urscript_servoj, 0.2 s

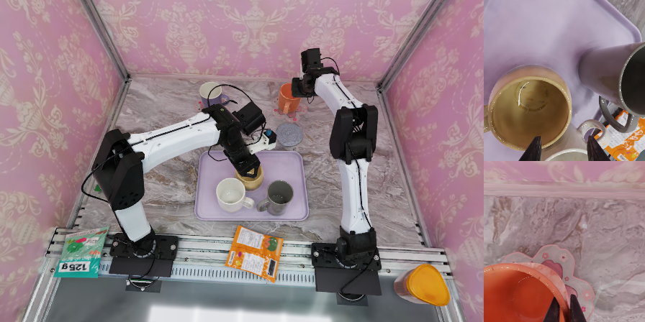R joints 13 141 125 -39 5 7, 604 -197 90, 58 2 -82, 3 -100 0, 9. L joints -48 101 84 -60 16 6, 215 -6 140, -6 -34 -94, -82 -51 24, 39. Camera -151 -1 841, 49 3 -87, 5 -100 0
servoj([0.2185, 2.4577, 2.1797, -0.6749, 0.0913, 0.1249]) # right
rq_move(229) # right
servoj([-0.8330, 1.7702, 1.4645, -1.0429, 0.2829, 0.1100]) # left
rq_move(149) # left

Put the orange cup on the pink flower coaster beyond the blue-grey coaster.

servoj([0.2185, 2.4578, 2.1798, -0.6747, 0.0927, 0.1257]) # right
rq_move(255) # right
servoj([-0.8449, 1.7818, 1.4272, -1.0205, 0.3209, 0.1271]) # left
rq_move(148) # left
